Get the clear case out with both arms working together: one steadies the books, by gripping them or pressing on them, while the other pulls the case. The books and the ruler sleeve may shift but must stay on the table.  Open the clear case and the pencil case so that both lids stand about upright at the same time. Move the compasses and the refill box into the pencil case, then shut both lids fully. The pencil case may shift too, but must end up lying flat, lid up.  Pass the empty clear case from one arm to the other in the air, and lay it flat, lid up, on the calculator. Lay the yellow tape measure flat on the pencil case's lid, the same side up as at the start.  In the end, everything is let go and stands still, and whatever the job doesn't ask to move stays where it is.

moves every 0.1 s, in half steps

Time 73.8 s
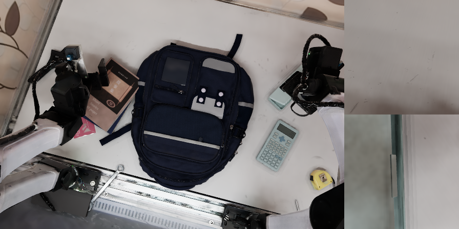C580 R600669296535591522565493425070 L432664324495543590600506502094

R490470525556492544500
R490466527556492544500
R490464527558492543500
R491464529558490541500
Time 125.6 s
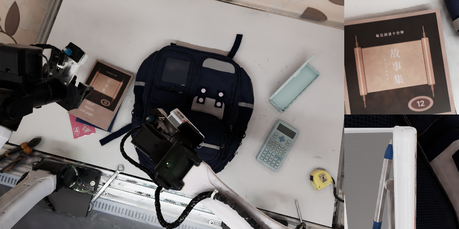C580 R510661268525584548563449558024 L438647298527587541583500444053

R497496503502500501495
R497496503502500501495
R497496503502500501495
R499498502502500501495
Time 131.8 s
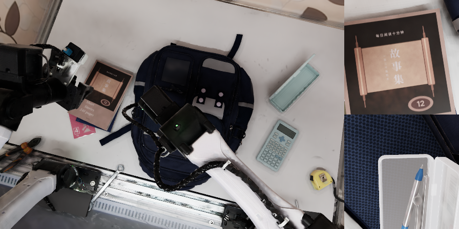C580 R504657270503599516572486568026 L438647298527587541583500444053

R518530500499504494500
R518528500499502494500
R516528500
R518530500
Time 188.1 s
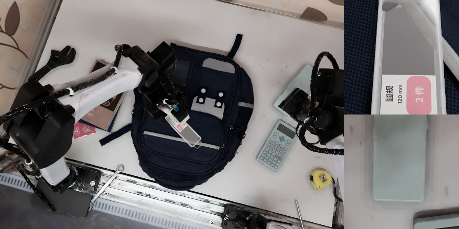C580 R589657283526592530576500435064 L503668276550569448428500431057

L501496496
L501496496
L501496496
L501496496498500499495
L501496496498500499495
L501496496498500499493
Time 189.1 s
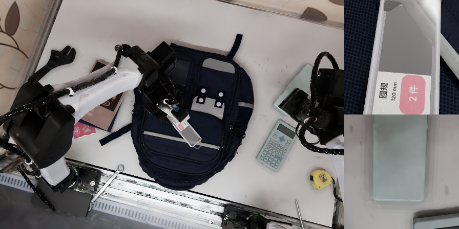C580 R589657283525592530576500435064 L503668276550569448428500431043

L499496496498500499493
L499496496498500499493
L499496496498500500495
L499496496498500500495
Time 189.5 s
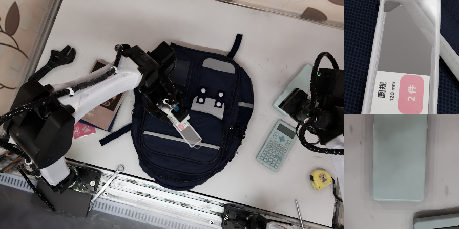C580 R589657283525592530576500435064 L503668276550569448428500431041

R471492493497506513500 L501472496498500500506
R445484485495512528500 L505446495
R422474478493520539500 L514442497505486497500
R406464478493522545500 L524442496513474495500
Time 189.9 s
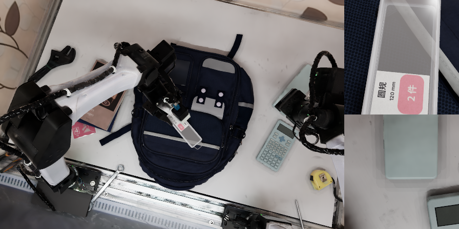C580 R582656282516595527572507431064 L502665275551569448430497428041

R427472481495518536500 L520454497513476493500
R428474474493520537500 L529466501517468492500
R423470472492522541500 L535480510519460493500
R435470479494518532500 L530488513519466495500
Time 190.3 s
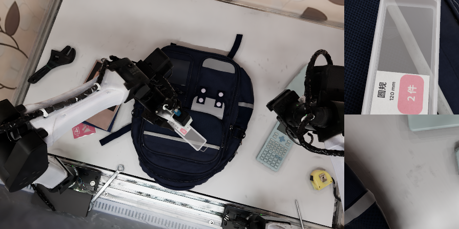C580 R572653279502597522563516424064 L503662271557569456441497419041

R427462479496518536500 L540480519525462494500
R420460476495522540500 L546476528531456490500
R435464479498518533500 L537480526527464493500
R427454479498518535500 L542474527529460491500
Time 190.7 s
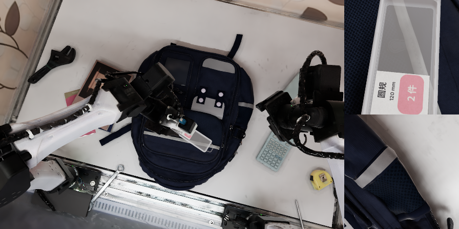C580 R563651276488597519553523418064 L506662268562572468453501412041

R422450478499520539500 L547470534530454488500
R434454481500516533500 L537474532528460489500
R429454478498518535500 L543468531530456488500
R429454478496518536500 L546462538532454486500
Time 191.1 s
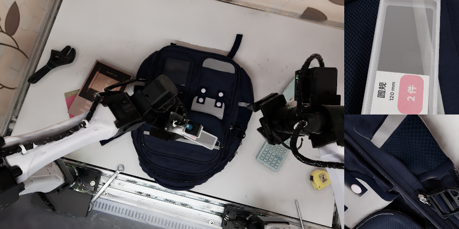C580 R553648274475595519542529414064 L509663267564575483468506406041

R433458479498516533500 L540464538530456487500
R453466483498512525500 L544458535531452484500
R472474488500508516500 L548454538533446482500
R485482489500504508500 L551452533535440481500
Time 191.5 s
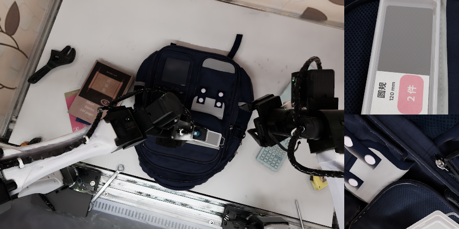C580 R548645273466592520533531411064 L512664266564577499483512402041

R489486490501500506500 L552446535536438479500
R489486490 L542444543532448478500
R489486490 L539442548530448478500
R491488490 L536442545529450476500
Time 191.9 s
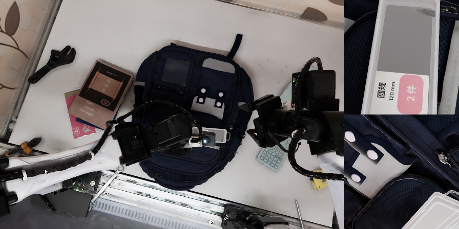C580 R547643273465591521533533411064 L516664265562577517502521402041

R496492493 L539442540529452476500
R499498494 L543442533529454476500
L542444535527454477500
L544444537527452477500
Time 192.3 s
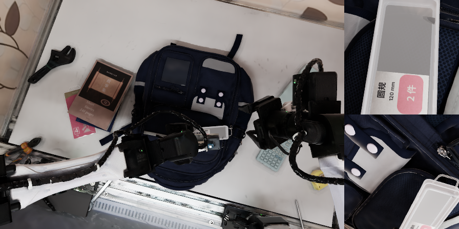C580 R546643272464591521533533411064 L517664264558575531515528405041

L544440537525458475500
L538436538522468474500
L530440538519476477500
L529442534517480477500
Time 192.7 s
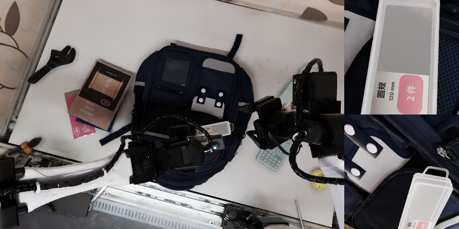C580 R546643272464591521533533411064 L519664265555573540524531408041

L530442532515484478500
L532442529515486478500
L529450524514488480500
L521462518511492485500
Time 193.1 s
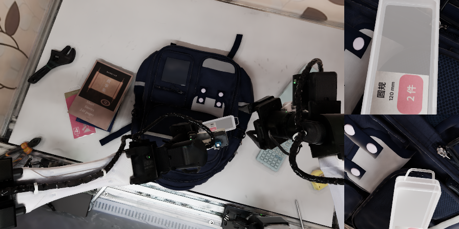C580 R546643272464591521533533411064 L521659268557568545531533411041

L511478512508494490500
L506488507505498495500
L503494503
hold
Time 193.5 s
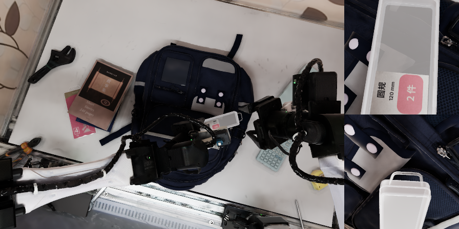C580 R546643272464591521533533411064 L523657269559565549534535413041

hold
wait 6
R491524504500506500500
R481542507498510500500
R475552508500512500500
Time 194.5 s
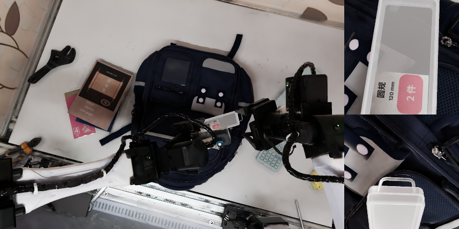C580 R544647271464591518532531410064 L523657269559564549534535413041

R480540517504514501500
R487530524508514500500
R494516524508514500500
R495512522508510500500
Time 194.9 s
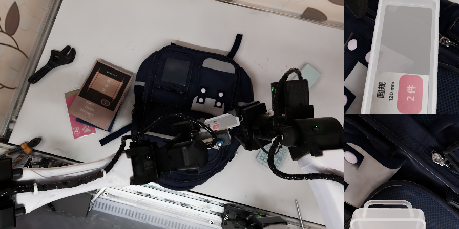C580 R542653271464591520528531409064 L523657269559565548533535412041

R495510520506508499500
R496514517506506499500
R496516516504506499500
R495520514
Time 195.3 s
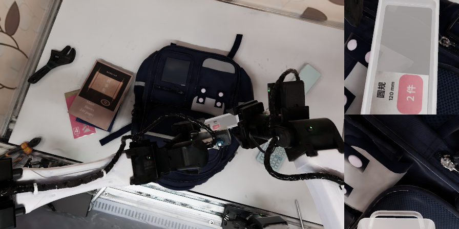C580 R541655273464591522527532409064 L523657269559565548533535412041

R495520514
R497516513
R499512513
R501510512
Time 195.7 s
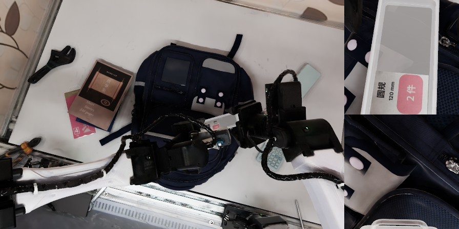C580 R540656273464590523527533410064 L523657269559565548533535412041

R500510510
R502510508
R502510508
R501508506
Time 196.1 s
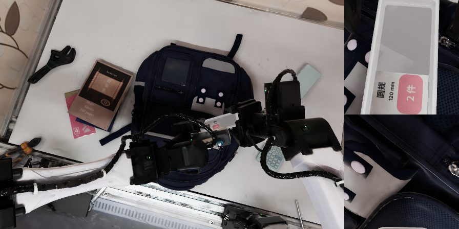C580 R540657274465591523526533409064 L523657269559565548533535412041

R501504504
hold
hold
hold
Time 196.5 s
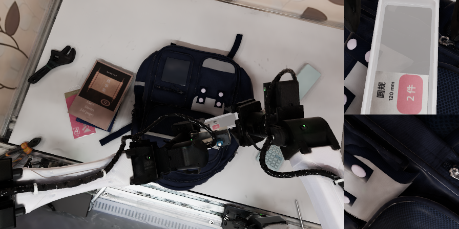C580 R540657274465591523525533409064 L523657269559565548533535412041

R500500500500498500495
R500500500500498500495
R500500500500498500493
R500498500500498500493
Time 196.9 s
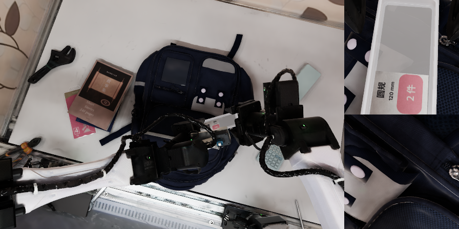C580 R540657274465591523525533409057 L523657269559565548533535412041

R500498500500498500493
R500498500500498500493
R500498500500500500493
R500498500500500500493
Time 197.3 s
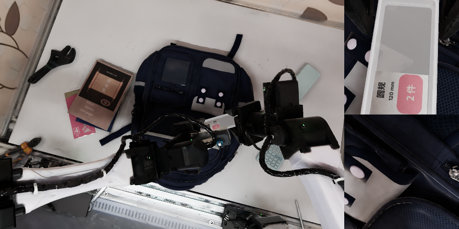C580 R540657274465591523526533409046 L523657269559565548533535412041

R500498500500500500493
R500498500500500500493
R500498500500500500493
R500498500500500500493
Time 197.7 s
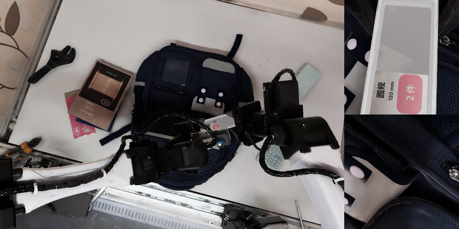C580 R540657274465591523526533409039 L523657269559565548533535412041

R500498500500500500495
R500498500500500500495
R500496500502500500506
hold
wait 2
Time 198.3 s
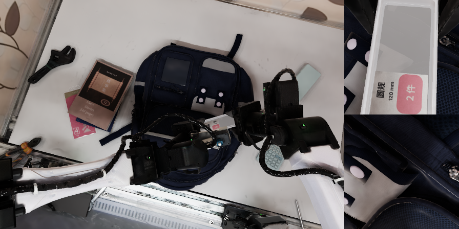C580 R540657274465591523526533409039 L523657269559565548533535412041

L500500500500500500525
L500500500500500500525
L500500500500500500515
hold
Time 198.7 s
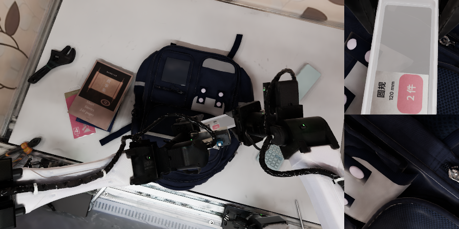C580 R540657274466591523526533409039 L523657269559565548533535412065

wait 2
L480482486
L463462474
L460458473
R528502505500496498500 L449456486491496496500
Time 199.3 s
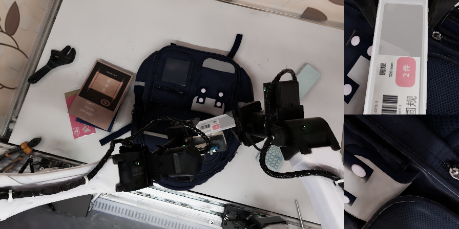C580 R540657274466591523526533409039 L519651266561564547532534412065

R559504512499492496500 L435468504481492497500
R567504514497490497500 L432484507477492499500
R566508509496480493500 L427482514470492497500
R552514495493466489500 L427482512466496496500
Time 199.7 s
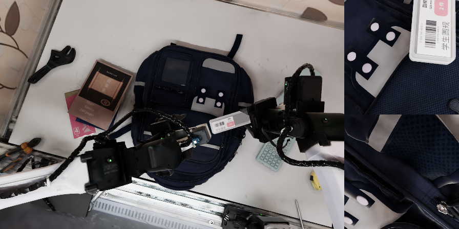C580 R551657276469592523530533410039 L509644268562565544537525411065

R540516486493464487500 L433490510467498498500
R545516483492462485500 L432488507464498496500
R555518480492460483500 L431488503460500495500
R553518483492464483500 L436494501462502497500
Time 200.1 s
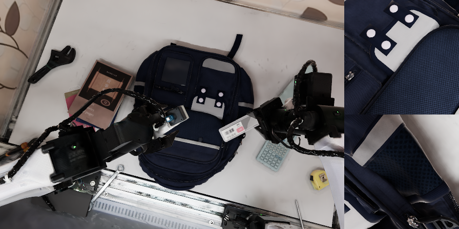C580 R558658275472595516548529417039 L497639273563568537543510410065

R561520481491460480500 L461500491473504498500
R568522477490454478500 L487508481482508502500
R578522475490450476500 L500512482486508503500
R584524473487448474500 L503508487490504502500
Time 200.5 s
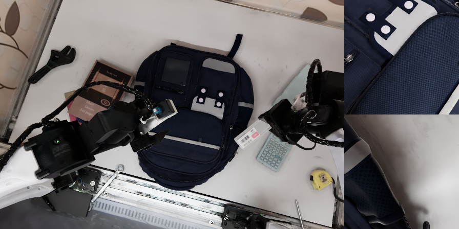C580 R568659272480597510566521428039 L493639272563571531542503409065

R582526472487446474500 L504504493494502501500
R580526474487444474500 L505502495
R580538474483452480500 L506502499
R579544477480462484500 L506500499
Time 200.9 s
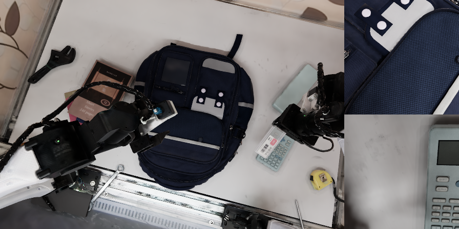C580 R580663269491600503583509445039 L493640271563572530542501409065

R559540481481474490500 L504498501
R546542485481486497500 L504494501
R534538489484496502500 L504492501
R531540492483502504500 L504492501
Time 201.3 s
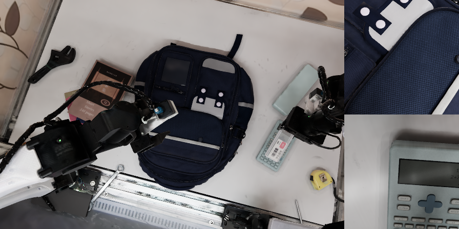C580 R587668267493600495587504450039 L493640271563572529542501409065

R527538491483506506500 L502494501
R523532492484506504500
R519528493489506505500
R515526492489506505500
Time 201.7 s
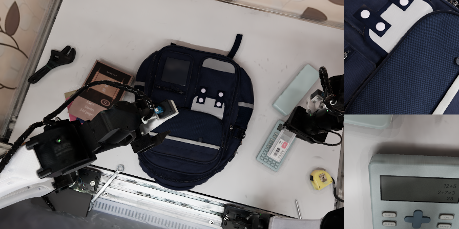C580 R590672267492599491585502448039 L493640271563572529542501409065

R517526492489506505500
R515526492487506505500
R515526492489504505500
R510520491489504505500
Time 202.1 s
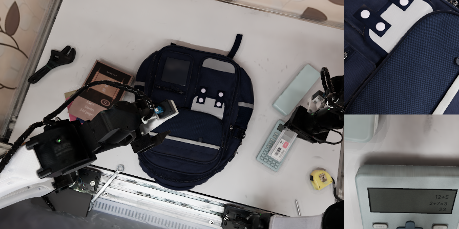C580 R592674267491599489584502446039 L493640271563572529542501409065

R506516490491502504500
R504512491493502504500
R502512491493502504500
R502512491491502504500
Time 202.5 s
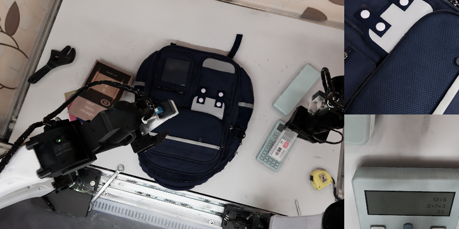C580 R592674267491599489584502446039 L493640271563572529542501409065

R502512491491502504500
R501510489492502502500
R499506488494502501500
R498502490
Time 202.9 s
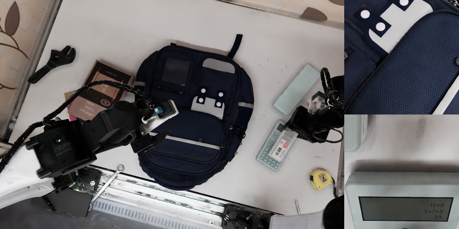C580 R593675267490599487584501445039 L493640271563572529542501409065

R498502492
R499502494
R499502494
R497502497
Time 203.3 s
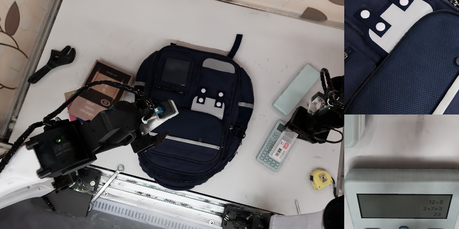C580 R593675267490599486584501445039 L493640271563572529542501409065

R497502497
R497502497
R497502497
R497502497
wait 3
